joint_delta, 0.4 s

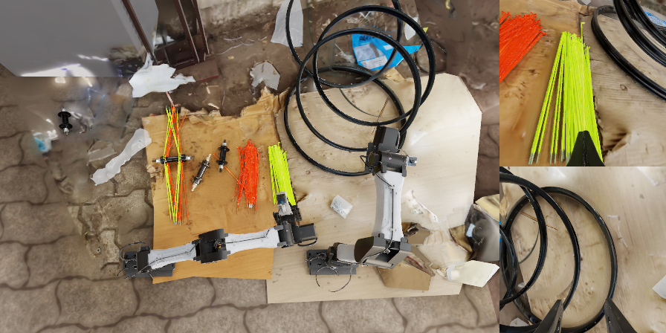R joints -12 89 88 -63 18 84, 346 -485 240, 36 -39 -85, -90 9 -42, 41. L joints -81 155 136 -49 -58 -86, 229 -183 60, 87 -6 -49, 10 -95 30, 2. Camera 7 -10 1170, 31 -2 -95, -1 -100 2

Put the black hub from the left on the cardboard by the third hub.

R500500500500500500501 L500521472513476501498
